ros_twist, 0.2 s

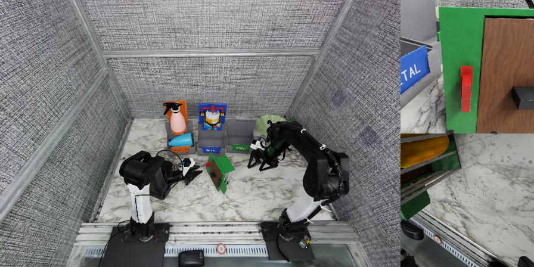R 242 -200 153, -23 52 -82, 11 -83 -55, 79. L 273 72 83, 37 -92 -15, -92 -38 1, 27. Camera -156 56 856, 66 1 -75, -1 -100 -2

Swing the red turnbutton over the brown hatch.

right_twist: {linear: {x: 0.021, y: 0.032, z: -0.021}, angular: {x: 0.01, y: 0.52, z: -0.36}}
right_gripper: {position: 0.080}
left_twist: {linear: {x: -0.003, y: 0.004, z: 0.002}, angular: {x: 0.01, y: 0.00, z: 0.01}}
left_gripper: {position: 0.026}
